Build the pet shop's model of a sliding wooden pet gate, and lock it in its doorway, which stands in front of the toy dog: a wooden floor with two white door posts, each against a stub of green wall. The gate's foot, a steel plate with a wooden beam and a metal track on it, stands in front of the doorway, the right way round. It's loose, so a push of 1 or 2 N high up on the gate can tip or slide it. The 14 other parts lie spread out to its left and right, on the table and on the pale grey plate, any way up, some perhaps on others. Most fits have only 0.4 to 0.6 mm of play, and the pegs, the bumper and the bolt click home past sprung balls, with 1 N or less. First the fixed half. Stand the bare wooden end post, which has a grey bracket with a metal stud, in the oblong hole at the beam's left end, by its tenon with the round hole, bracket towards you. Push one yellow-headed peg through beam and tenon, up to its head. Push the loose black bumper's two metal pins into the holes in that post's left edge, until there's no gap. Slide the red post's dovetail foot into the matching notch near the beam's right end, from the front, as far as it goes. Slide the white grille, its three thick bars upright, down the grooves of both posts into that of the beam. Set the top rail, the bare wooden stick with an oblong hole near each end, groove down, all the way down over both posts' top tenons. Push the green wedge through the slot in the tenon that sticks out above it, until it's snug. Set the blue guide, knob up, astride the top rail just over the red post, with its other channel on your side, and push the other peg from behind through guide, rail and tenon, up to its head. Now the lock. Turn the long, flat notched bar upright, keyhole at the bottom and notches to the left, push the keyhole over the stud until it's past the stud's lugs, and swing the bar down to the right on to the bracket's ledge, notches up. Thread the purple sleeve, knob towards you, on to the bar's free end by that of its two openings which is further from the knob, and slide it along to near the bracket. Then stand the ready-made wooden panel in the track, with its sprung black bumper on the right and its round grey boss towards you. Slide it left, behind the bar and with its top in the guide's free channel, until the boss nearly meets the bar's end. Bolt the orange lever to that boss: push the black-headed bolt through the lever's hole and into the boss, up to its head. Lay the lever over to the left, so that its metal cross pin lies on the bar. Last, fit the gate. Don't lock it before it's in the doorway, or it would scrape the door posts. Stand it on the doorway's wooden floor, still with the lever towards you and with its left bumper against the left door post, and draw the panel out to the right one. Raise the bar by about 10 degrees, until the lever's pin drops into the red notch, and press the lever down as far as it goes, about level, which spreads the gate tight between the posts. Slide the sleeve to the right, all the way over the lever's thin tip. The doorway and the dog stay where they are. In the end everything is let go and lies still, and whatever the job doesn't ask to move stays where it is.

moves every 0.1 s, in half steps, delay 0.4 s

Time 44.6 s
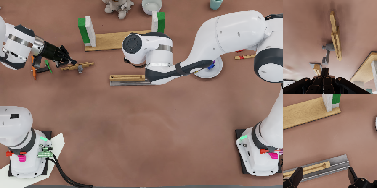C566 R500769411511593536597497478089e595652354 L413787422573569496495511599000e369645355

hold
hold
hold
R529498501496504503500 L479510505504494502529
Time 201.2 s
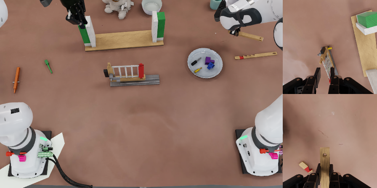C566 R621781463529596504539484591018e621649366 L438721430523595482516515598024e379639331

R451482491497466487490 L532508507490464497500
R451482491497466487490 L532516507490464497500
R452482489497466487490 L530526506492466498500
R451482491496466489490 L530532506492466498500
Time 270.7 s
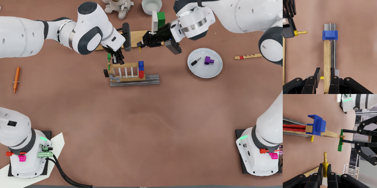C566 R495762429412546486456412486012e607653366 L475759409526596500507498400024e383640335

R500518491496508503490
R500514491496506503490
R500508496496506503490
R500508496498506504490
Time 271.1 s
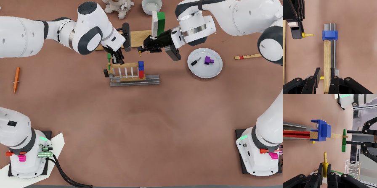C566 R495766427411544490457410492012e606653367 L475759409526596500507498400024e383640335

R501510494498506504490
R499510493496506503490
R499504497
hold
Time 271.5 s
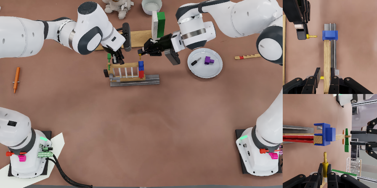C566 R495769426410543493458410497012e606654367 L475759409526596500507498400024e383640335

hold
hold
hold
L504516500
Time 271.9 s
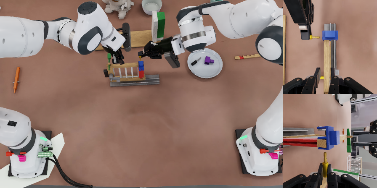C566 R495771425409542494458409499012e606654368 L475759409526596500507498400024e383640335

L507528499502502501500
L509536500504502500500
L508528502
L506518501
L506516501
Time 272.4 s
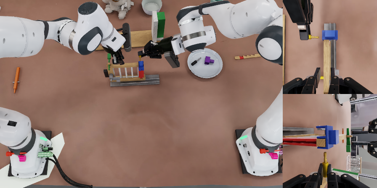C566 R495770425409541495459409499012e606654368 L476762409526597500506498400024e383641337

L506512501
L506512501
L506512501
L506516501
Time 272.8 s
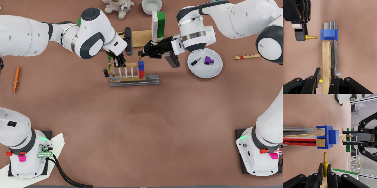C566 R495770425409541495459409499012e606654368 L477766409526597501506500400024e385642340

L504510502
L504504502
hold
hold
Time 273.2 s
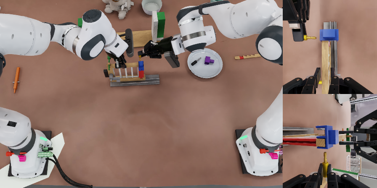C566 R495770425409541495459409499012e606654368 L478769409526597501506500400024e385642342

L500500500500500500476
L500500500500500500476
L500500500500500500478
L500500500500500500486
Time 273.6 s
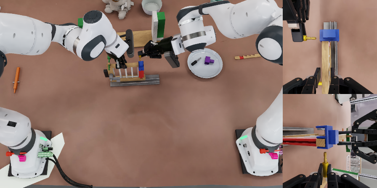C566 R495770425409541495459409499012e606654368 L478769409526597502506500400024e386643343

L500500500500500500486
L500500500500500500486
hold
hold
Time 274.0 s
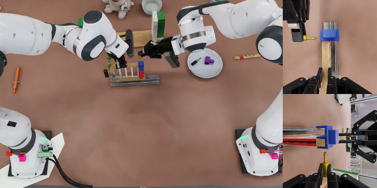C566 R495770425409541495459409499012e606654368 L478769409526597502506500400014e386643343

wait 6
R501500494500496500490
R504498488501492498490
R505498487499490497490
R503496495
hold
hold
hold
R499502497
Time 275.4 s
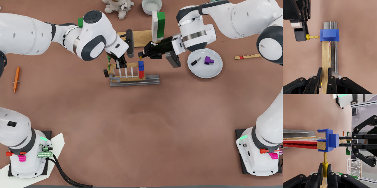C566 R496770423410542490458409497012e606654367 L478769409526597502506500400014e386643343

R500504496
R501504494
R499502493
R499500493
R500498491
R500498496
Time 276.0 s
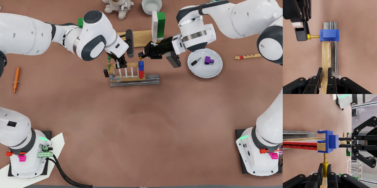C566 R496770422410543490457410497012e606654367 L478769409526597502506500400014e386643343

hold
hold
hold
R500500496
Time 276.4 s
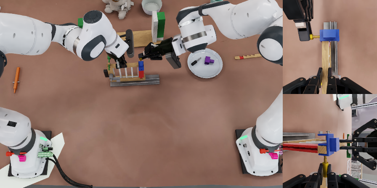C566 R496770421410542490458409497012e606653367 L478769409526597502506500400014e386643343

R500500491
R500500487
R500500487
R502500487
R501500489
R501498489
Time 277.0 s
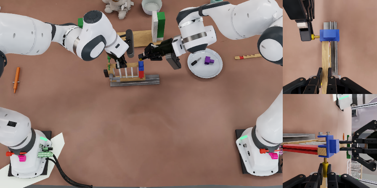C566 R496770420410542490458409497012e606653366 L478769409526597502506500400014e386643343

R501498489
R501500489
R500500491
R499500493
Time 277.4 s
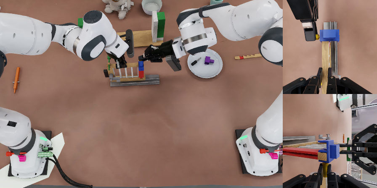C566 R496770418410542490458409497012e606652365 L478769409526597502506500400014e386643343

R499500493
R499500493
R499500493
R499500493
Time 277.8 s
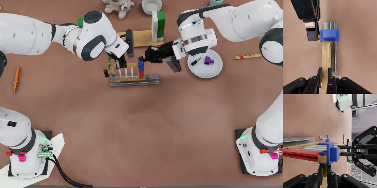C566 R496770417410542491458409497012e606652365 L478769409526597501506500400014e386643343

R500500496
R500500496
R500500496
R500500496
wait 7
R499500497499500502514 L499500502500500500514
R499500497499500502507 L499500502500500500510
R499500497500500500507 L499500502500500500510
R503500508
R501498507
hold
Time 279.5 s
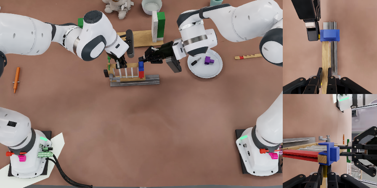C566 R496770415410542490458409498019e606652364 L478769409526597501506500400021e386643343

hold
hold
hold
hold
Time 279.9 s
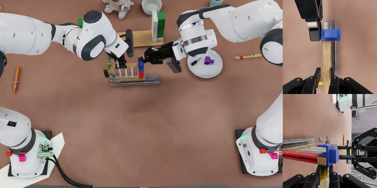C566 R496770416410542491458409497018e607651364 L478769409526597501506500400024e385642343

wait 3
R517492502 L496482500
R536484505 L492464498
R555474503 L479442498500498500500
R558470500 L470436498
R563482500504492497500 L453454505498492504500
R567492505507488495500 L441470510497486505500
R572502509509484491500 L435484514496482507500
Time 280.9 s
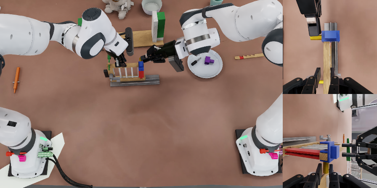C566 R502768418410542491458409497018e609650362 L477763409526597502506500400024e384641338

R571506507512482490500 L434486511497482505500
R569508506512480490500 L434492511498484508500
R571508507512480490500 L431496512498484508500
R572508509512480490500 L433500513498484508500
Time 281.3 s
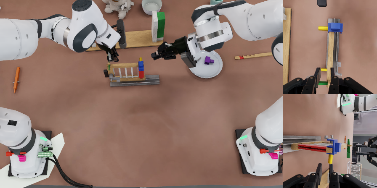C566 R516766419412546487455411490018e614646358 L466755412523597502515499401024e381639329

R572506509512480490500 L433498513499482506500
R570506508512480490500 L431502512499482506500
R572508509512480490500 L431504512498484508500
R570508508512480490500 L431506512496484507500
